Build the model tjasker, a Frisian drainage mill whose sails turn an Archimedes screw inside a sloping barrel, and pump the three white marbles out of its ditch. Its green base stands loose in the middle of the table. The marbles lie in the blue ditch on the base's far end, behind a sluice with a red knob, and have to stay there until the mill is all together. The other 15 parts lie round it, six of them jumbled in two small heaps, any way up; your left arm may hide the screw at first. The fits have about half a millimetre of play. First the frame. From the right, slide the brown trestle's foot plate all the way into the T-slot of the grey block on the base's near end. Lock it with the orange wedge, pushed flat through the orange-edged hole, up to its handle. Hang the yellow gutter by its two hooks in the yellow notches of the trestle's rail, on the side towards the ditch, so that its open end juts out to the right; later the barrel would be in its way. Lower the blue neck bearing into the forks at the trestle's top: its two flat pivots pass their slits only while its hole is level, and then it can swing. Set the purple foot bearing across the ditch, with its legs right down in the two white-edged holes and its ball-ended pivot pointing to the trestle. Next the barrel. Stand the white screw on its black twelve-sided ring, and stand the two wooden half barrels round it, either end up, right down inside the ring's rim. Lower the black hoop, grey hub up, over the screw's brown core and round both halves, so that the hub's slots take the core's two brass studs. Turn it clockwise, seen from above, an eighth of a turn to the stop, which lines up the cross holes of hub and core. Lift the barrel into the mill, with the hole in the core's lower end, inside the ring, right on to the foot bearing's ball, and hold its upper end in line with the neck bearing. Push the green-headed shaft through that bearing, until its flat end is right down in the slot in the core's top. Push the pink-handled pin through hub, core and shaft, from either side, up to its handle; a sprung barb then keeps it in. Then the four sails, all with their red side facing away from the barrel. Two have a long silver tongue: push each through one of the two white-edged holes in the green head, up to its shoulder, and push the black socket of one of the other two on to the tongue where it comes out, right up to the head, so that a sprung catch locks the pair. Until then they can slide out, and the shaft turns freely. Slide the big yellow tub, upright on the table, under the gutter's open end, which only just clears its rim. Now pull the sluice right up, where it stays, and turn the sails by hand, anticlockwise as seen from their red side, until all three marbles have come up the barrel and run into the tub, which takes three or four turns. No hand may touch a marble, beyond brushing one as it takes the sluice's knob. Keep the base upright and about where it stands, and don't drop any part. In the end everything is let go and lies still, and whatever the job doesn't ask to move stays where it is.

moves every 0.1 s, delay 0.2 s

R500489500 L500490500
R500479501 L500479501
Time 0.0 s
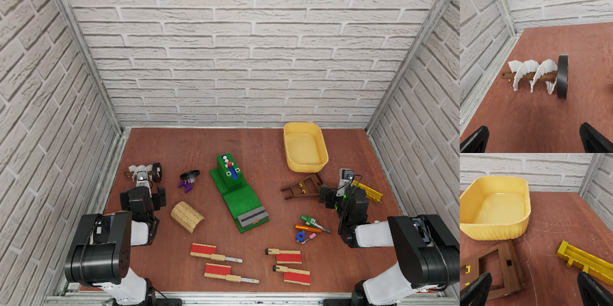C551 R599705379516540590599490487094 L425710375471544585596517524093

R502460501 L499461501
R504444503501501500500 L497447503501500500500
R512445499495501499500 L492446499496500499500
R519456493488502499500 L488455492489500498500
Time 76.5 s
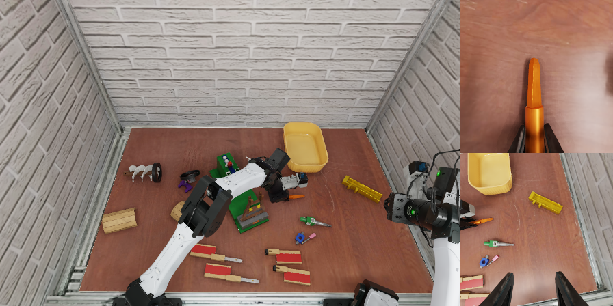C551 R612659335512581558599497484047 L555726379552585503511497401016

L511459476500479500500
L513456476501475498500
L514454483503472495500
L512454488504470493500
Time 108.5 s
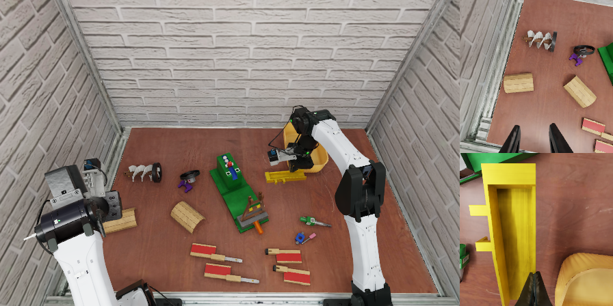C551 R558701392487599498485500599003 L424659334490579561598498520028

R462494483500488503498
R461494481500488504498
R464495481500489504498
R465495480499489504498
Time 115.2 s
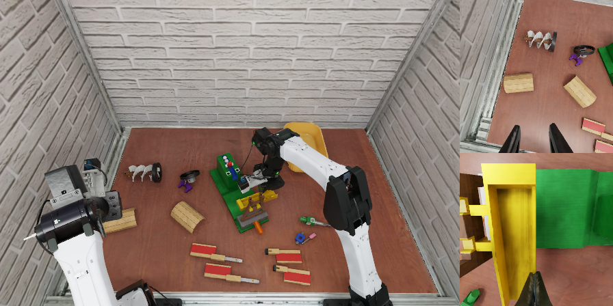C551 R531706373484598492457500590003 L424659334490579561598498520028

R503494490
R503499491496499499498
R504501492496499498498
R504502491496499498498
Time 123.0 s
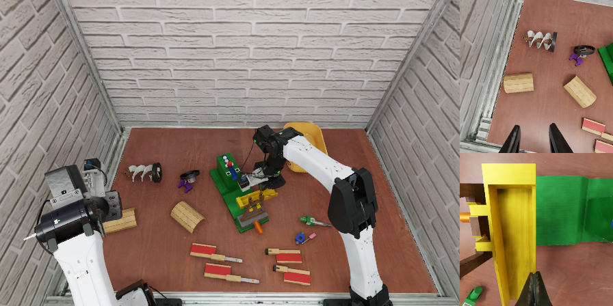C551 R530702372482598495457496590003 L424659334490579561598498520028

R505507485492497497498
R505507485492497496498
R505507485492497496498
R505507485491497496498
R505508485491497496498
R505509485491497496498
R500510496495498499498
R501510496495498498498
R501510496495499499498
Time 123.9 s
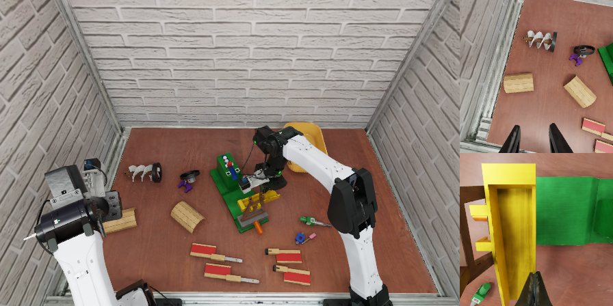C551 R531701370484598491456501590003 L424659334490579561598498520028

R501510496496499499498
R501508496497499499498
R501508496497499499498
R501508496497499499498
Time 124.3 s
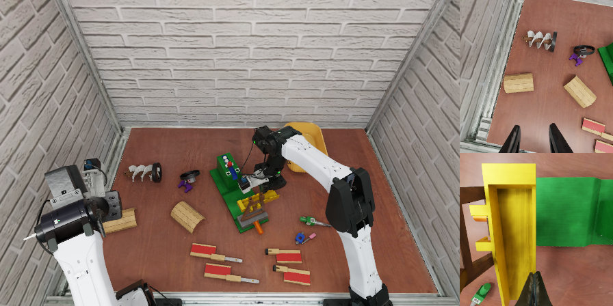C551 R531702370484598490456502590003 L424659334490579561598498520028

R503510498
R505511499498500500498
R504513497
R502514496
R502513496500500500498
R500500500
R500500500500500500498
hold
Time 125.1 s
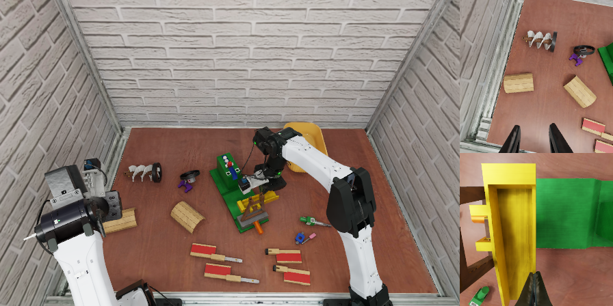C551 R531703369483598490456502590003 L424659334490579561598498520028

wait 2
R500499502502501500498
R500498504503501501498
R500498506505502501498
R500498508507502502498
R500498508506502502498
R499498508506502502498
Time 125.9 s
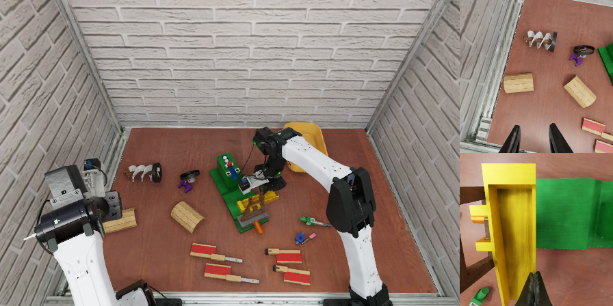C551 R531703369483598490456502590003 L424659334490579561598498520028

R500497505504502501498
R501497503503502500498
R501496500502501500498
R501496497502500500498
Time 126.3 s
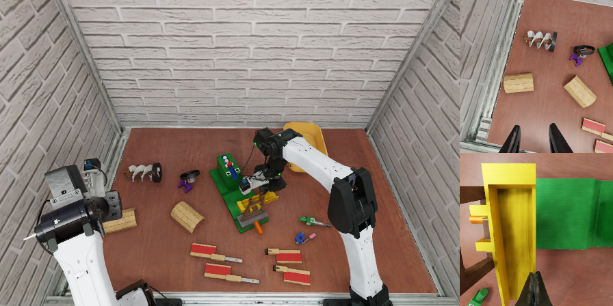C551 R531703369482598490456501590003 L424659334490579561598498520028

R501496497
R501496497
R501496498
R501496498
R501496498
R501496498
R501496498
R501496498
R502498499
R504500501502501499498
R505500501
R504500501
R504500501
R504499501
R504499501
R504499501
R504499501
R504499501
R504499501
R504499500
R503499498503501499498
R503499499503501499498
R503498499503501499498
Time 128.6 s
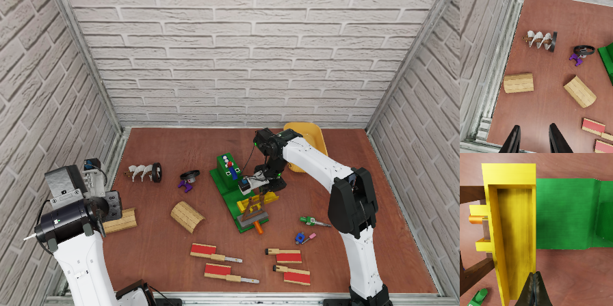C551 R531704369482598491456500590003 L424659334490579561598498520028

R503498499
R503498499
R503498499
R503498499
R503498499
R503498499
R504498499
R504498499502501498498
R504498499502501498498
R504498499502501498498
R504498499502501498498
R504498499502501498498
R504498499502501498498
R504498499502501498498
R504498499502501498498
R504498499502501498498
R505499501
R506500502
R504502501
R503504499
R502506499
R502508499
R501509499
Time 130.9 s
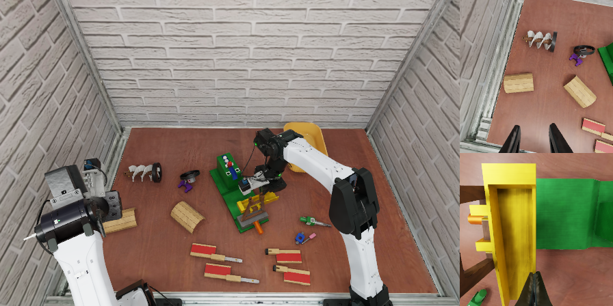C551 R531704369481598492456499590003 L424659334490579561598498520028

R501511500
R500500500500500500498
hold
hold
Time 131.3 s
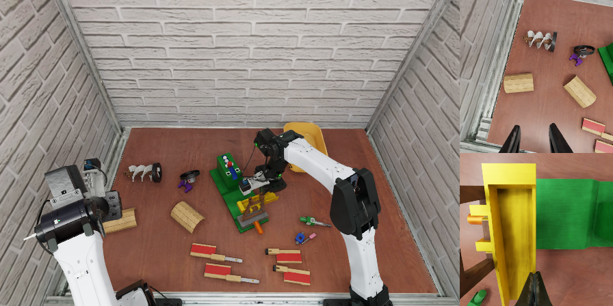C551 R531703369481598492456498590003 L424659334490579561598498520028

hold
R501499504501501500498
R502497508503502500498
R502496510504502500498
R501494513506503500498
R501494513506503500498
R501495513505503500498
R501495510504502500498
R501495507503502500498
R500497505503501499498
R501497503502501499498
R502497500501501499498
R502497500
R502498500
R502498500
R502498500
R502498500
R502498500
R502498500
R502498500
R502500500
R502502500
R502502500
R502502500
R502502500
R502502500
R502502500
R502502500
R502502500
R502501500
R503501500
R503501500501501498498
R503501500
R503501500
R503501500
R503501500
R503501500
R503501500
R503501500
R503501500
R504501500
R504501500502501497498
R504501500502501497498
R504501500501501497498
R504501500
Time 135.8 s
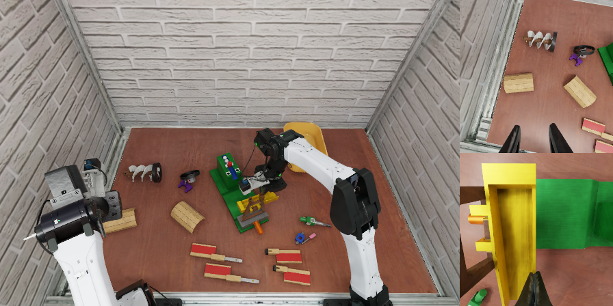C551 R531703369481598492456498590003 L424659334490579561598498520028

R504501500
R504501500
R504501500
R504501500
R504501500
R505502501501501499498
R506503503
R505505501
R503507499
R503508499
R502509499
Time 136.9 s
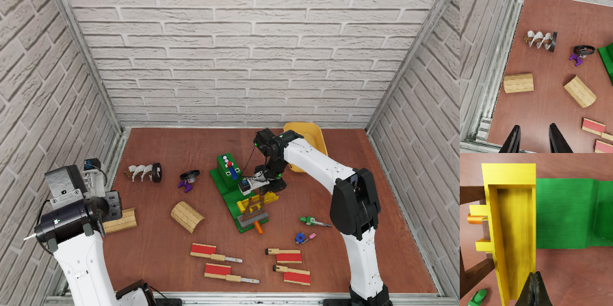C551 R531703369481598493456498590003 L424659334490579561598498520028

R501511500
R501513500
R503515502
R505517503
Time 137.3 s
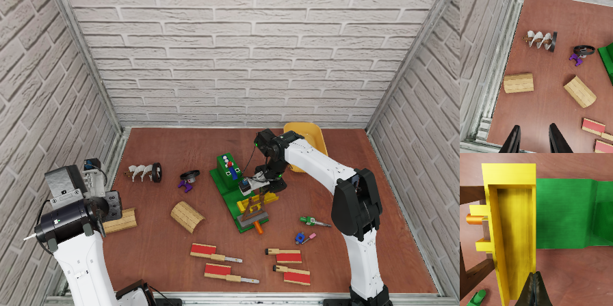C551 R531703369481598494456497590003 L424659334490579561598498520028

R500500500500500500498
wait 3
R501499501
R501498502500500499498
R503499503
R505499505500501499498
R505500505
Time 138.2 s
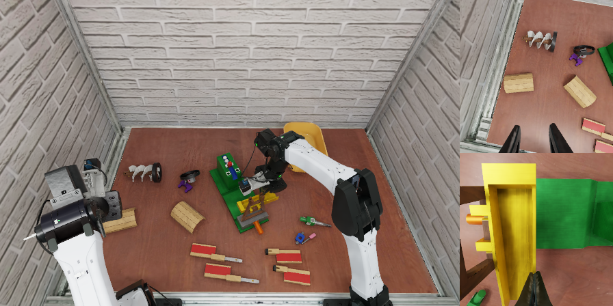C551 R531703369481598494456497590003 L424659334490579561598498520028

R505501505
R505501505
R505501505
R505501505
R505501505
R505500504
R504500504
R503500503
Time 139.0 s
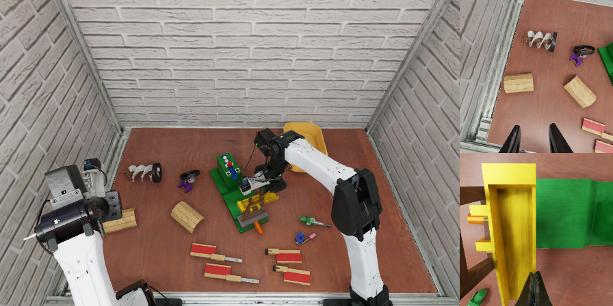C551 R531703369481598494456497590003 L424659334490579561598498520028

R503500503
R502501503
R502501502
R502501502
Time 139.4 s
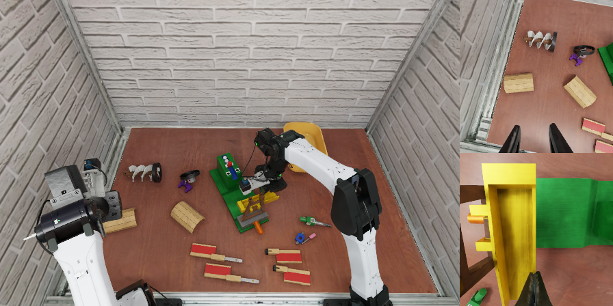C551 R531703369481598493456498590003 L424659334490579561598498520028

R501501502
R500501505502501500498
R499501508504501500498
R498501509504501501498
R497501511505501501498
R496501514507501502498
R495501513507501502498
R494501513507501502498
R494501513506501502498
R494501513506501502498
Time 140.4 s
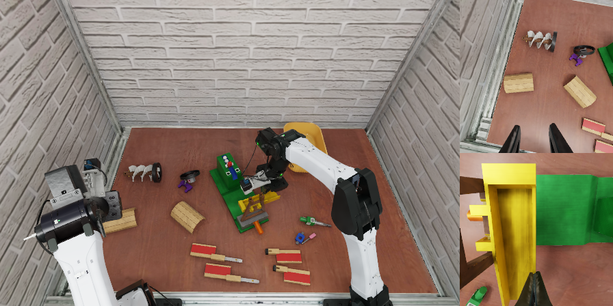C551 R532703370482598494457498590003 L424659334490579561598498520028

R494501513506501502498
R494501513507501502498
R493501512506501502498
R493500512506501503498
R492499511506500503498
R493499511505500503498
R493499510505500502498
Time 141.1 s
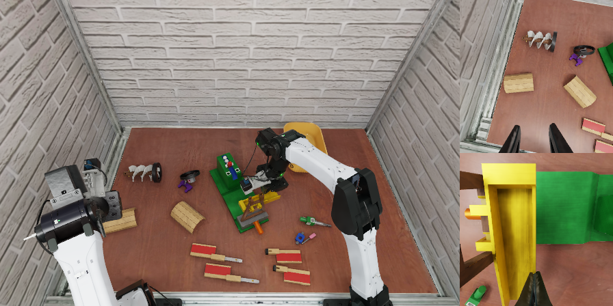C551 R532703370482598494457497590003 L424659334490579561598498520028

R494499509504500502498
R495500506503500502498
R497500504502500501498
R495500503
R493500502
R493500502
R493500502
R492500502
R492500502
R491501502
R491502501
R491502501
R491503502
R491504502
R491505502
R492505502
R491505502
R491505502
R492505502
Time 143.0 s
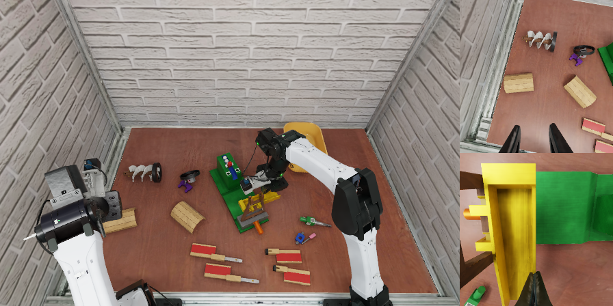C551 R532703370482598495457497590003 L424659334490579561598498520028

R492505502
R492505502
R491505502
R491505502
R496501501500500500498
R501497500497500499498
R499496499
R496495498
R495495498
R495496498
R495497498
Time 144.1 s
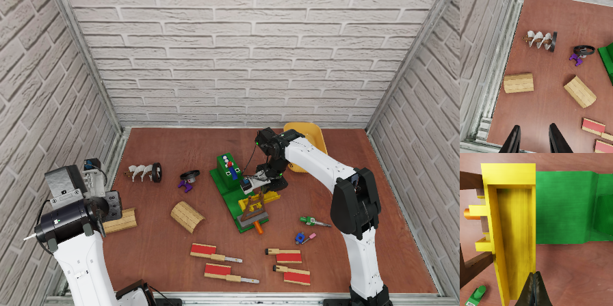C551 R532703371483598494457498590003 L424659334490579561598498520028

R495497499
R495498499
R495498499
R495498499
R495498499
R495498499
R495498499
R495498499
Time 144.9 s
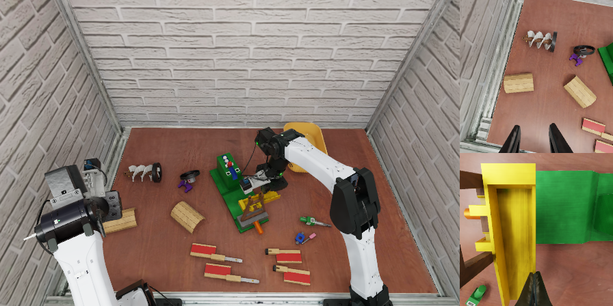C551 R532703371483598493457499590003 L424659334490579561598498520028

R495498499
R497498499
R498498500
R499498500
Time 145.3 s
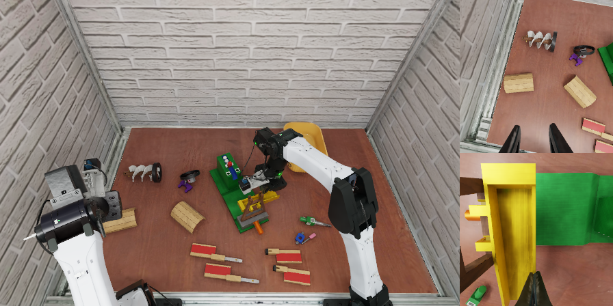C551 R531703370484598493457499590003 L424659334490579561598498520028

R499498500
R499498500
R499498500
R499498500
hold
hold
hold
R499498500
R499498500
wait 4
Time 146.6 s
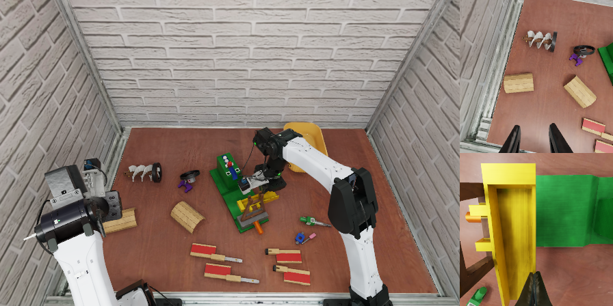C551 R531703370483598493457499590003 L424659334490579561598498520028

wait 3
R502500501
R504501502499501500498
R504502501
R502504500
R503505500
R503507500
R503508500
R503509499
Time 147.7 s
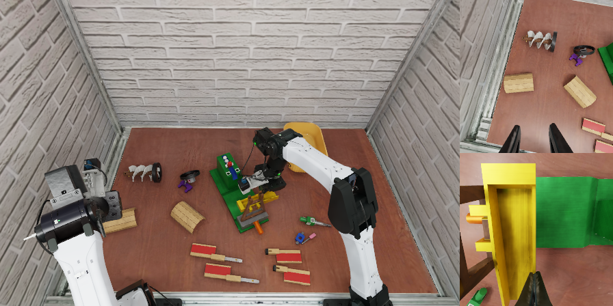C551 R531703370482598492457499590003 L424659334490579561598498520028

R503510499
R504511499
R504510499
R504509499
R504509499
R504509499
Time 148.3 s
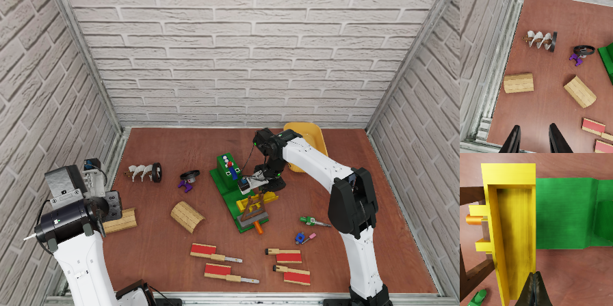C551 R530704370482598492457500590003 L424659334490579561598498520028

R504509499
R504509500
R504508500
R504508500500499497498
R504508500500499497498
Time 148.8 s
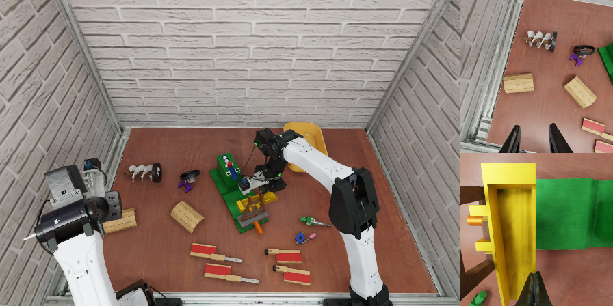C551 R531704370481598491457500590003 L424659334490579561598498520028

R503504499500499496498
R502500498500498496498
R505500499500499496498
R507501502501500496498
R507501503501500496498
R508501503501500496498
R507501502501499495498
R508501502501499495498
R508501503502499495498
R509501503502499495498
R509501503502499494498
R510501503502499494498
R511501504502499494498
R511502504502499494498
R512502504502499493498
R512502504502499493498
R512501504502499493498
R511501504502499494498
R511501504502499494498
R511501504502499494498
R510502503501500494498
R507502502500500497498
R506502502
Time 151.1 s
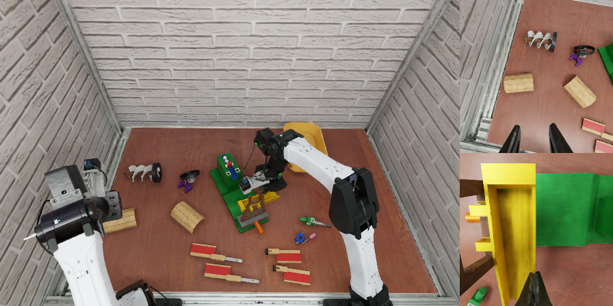C551 R532704370483598493457499590003 L424659334490579561598498520028

R503504500
R502504500
R501503500
R501504500
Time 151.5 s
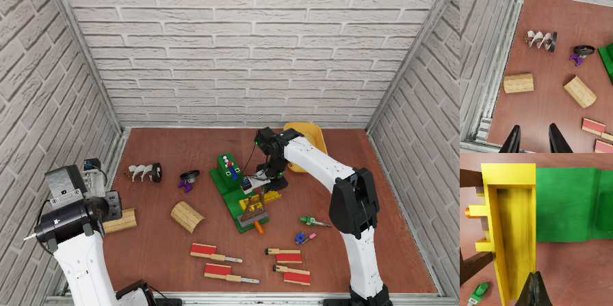C551 R533703371485599493457500590003 L424659334490579561598498520028

R501503500
R501503500
R501503500
R501503500
R501503500
R501503500
R501502500
R497501497498499504498
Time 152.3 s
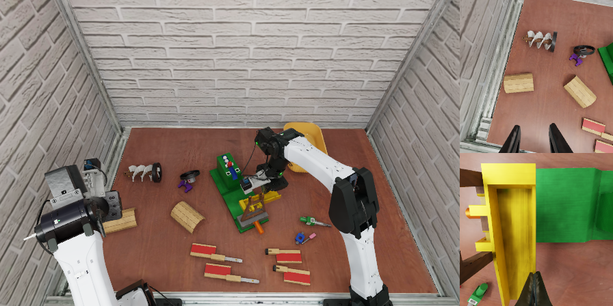C551 R533703371484599493457500590003 L424659334490579561598498520028

R494499495496499508498
R491497493494499512498
R488496491494499514498
R487494490494498514498
R488494490495499511498
R489493491497499508498
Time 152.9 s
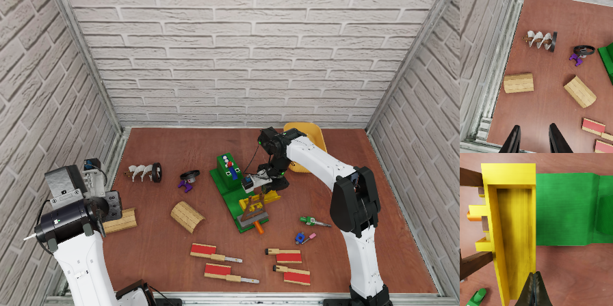C551 R533704371478597489457500590003 L424659334490579561598498520028

R490494492498499506498
R491495494499499505498
R493496495499499505498
R494497497500499504498
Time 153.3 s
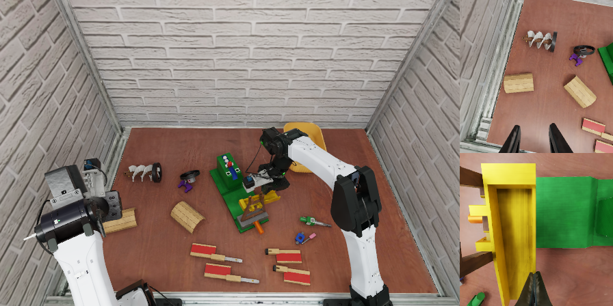C551 R533704370475596488457500590003 L424659334490579561598498520028

R494498497500499504498
R494498498501499503498
R494498497500499503498
R494498497500499503498
R494498498501499503498
R494498498501499503498
R494498497501499503498
R494498497
R495498496
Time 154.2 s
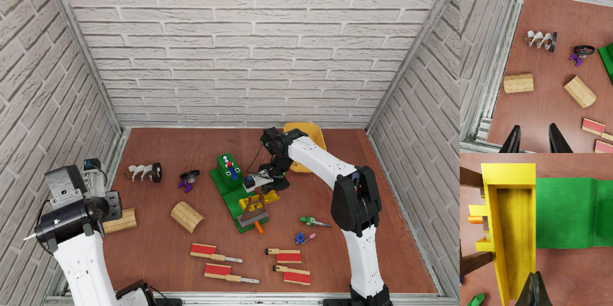C551 R533704370474596487457500590003 L424659334490579561598498520028

R495498496
R495498497
R495498496
R491494495
R487491494501498503498
R487488494501498503498
R488485496501499503498
R489485497501499503498
R491484498501500503498
R492487498501500504498
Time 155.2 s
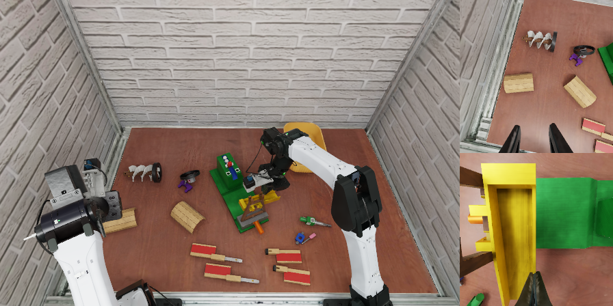C551 R533704371475596488457500590003 L424659334490579561598498520028

R492488497501500504498
R492490497501499504498
R493491498501499504498
R493492498501500504498
R493493498501500504498
R493494498501500504498
R493494498501500504498
R493493497500500504498
R493493497500499504498
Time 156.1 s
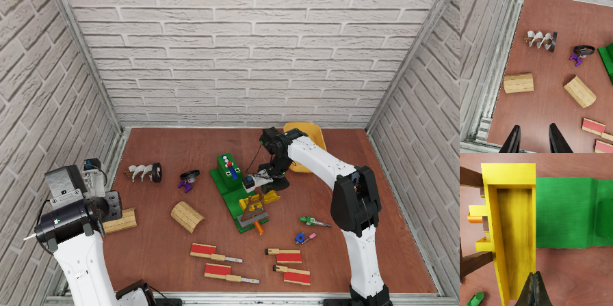C551 R533704371475596488456500590003 L424659334490579561598498520028

R493493497501499504498
R493494498501499503498
R494494498501500503498
R494494498
R495494498
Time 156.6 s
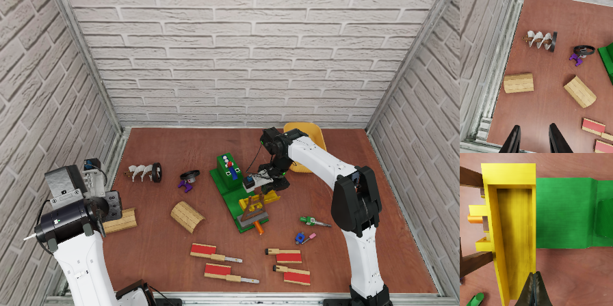C551 R533704371475596488456500590003 L424659334490579561598498520028

R496494498
R496494498
R496494499
R496495499
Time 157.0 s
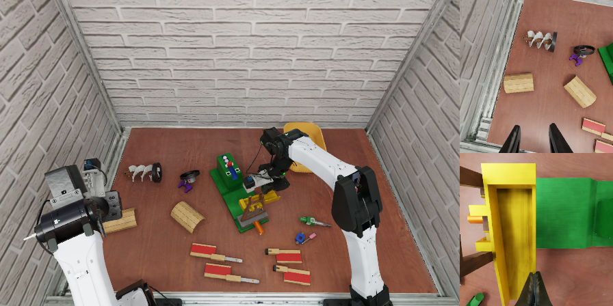C551 R533704371475596488456499590003 L424659334490579561598498520028

R496495499
R496495499
R497495499
R497495499
R498495499
R498496499
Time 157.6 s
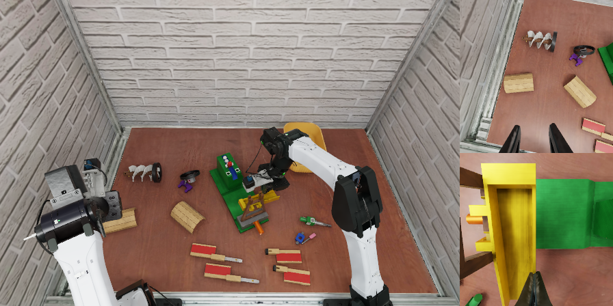C551 R532704371474596489456499590003 L424659334490579561598498520028

R499496500
R499497500
hold
hold
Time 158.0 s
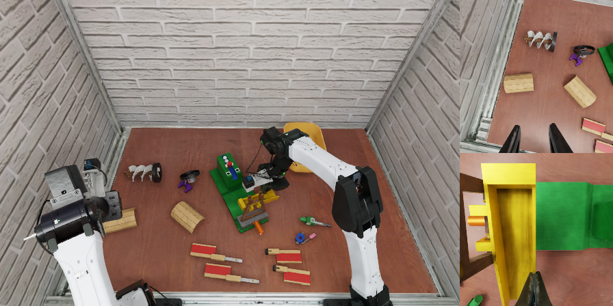C551 R532704371473596489457498590003 L424659334490579561598498520028

hold
R497500499499499500498
R495501497498498500498
R495501497
R496504497
R498507497497499499498
R499508498497500498498
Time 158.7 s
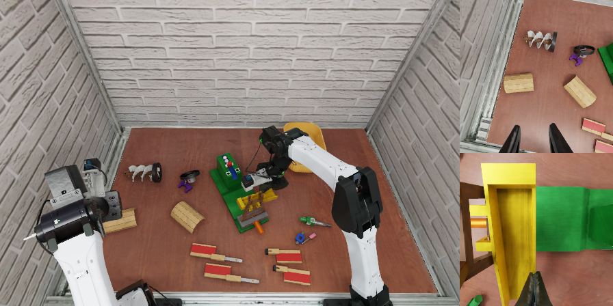C551 R530702370472595489456497590003 L424659334490579561598498520028

R500509499497500498498
R501511499497500498498
R502512498497500498498
R504513499497500498498
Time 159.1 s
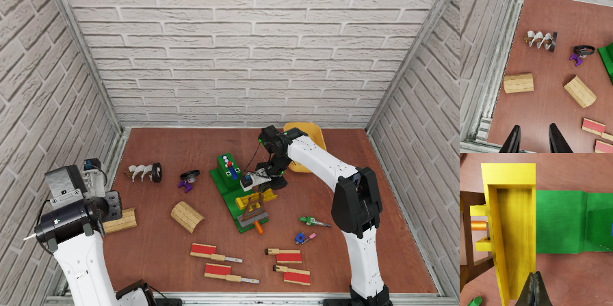C551 R529702370471595489456497590003 L424659334490579561598498520028

R505514500497500498498
R506514500497500498498
R506515500497500498498
R506515500497500498498
R505515500497500498498
R505515499497500498498
R506515499497500498498
R505513499497500498498
R504513499497500497498
R504512499498500497498
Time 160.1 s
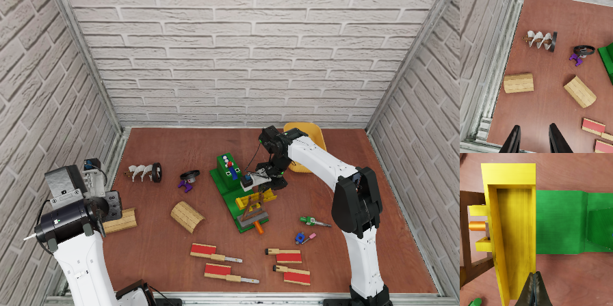C551 R530702370470595489456497590003 L424659334490579561598498520028

R504512499498499497498
R504511499498499497498
R504511500499499496498
R505510500499499496498
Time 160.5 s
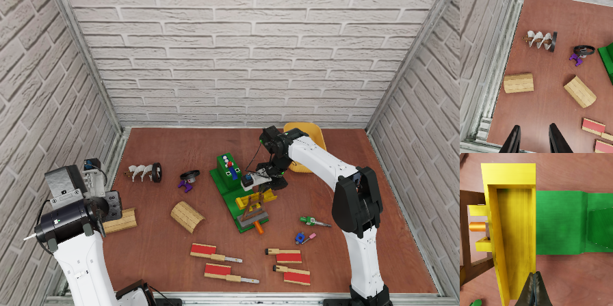C551 R530702370469594488457497590003 L424659334490579561598498520028

R505510500500499496498
R505510500500499496498
R502503500500499496498
R499496499500498497498
R500494499501498495498
R501492499502498494498
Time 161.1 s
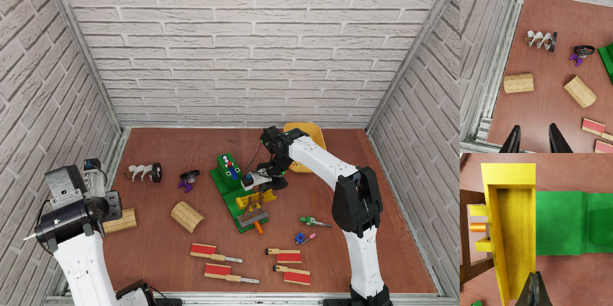C551 R530702370469594487457498590003 L424659334490579561598498520028

R501492499503498493498
R502492499504499493498
R502494498503499494498
R503495498502500496498
